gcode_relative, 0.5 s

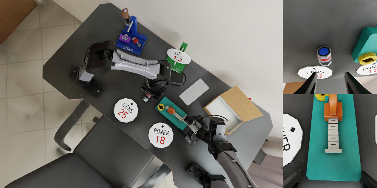R 155 -166 25, 0 62 -78, 100 -2 -2, 92. L 152 77 66, -33 -5 -94, -2 -100 5, 49. Camera -6 7 952, 15 12 -98, 63 -78 0

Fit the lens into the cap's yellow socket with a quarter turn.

T1 G91 G1 X1.4 Y0.6 Z3.5 A0.3 B-0.5 C0.0 S91.7
T2 G91 G1 X1.7 Y0.3 Z3.2 A0.2 B-0.7 C-0.3 S49.4
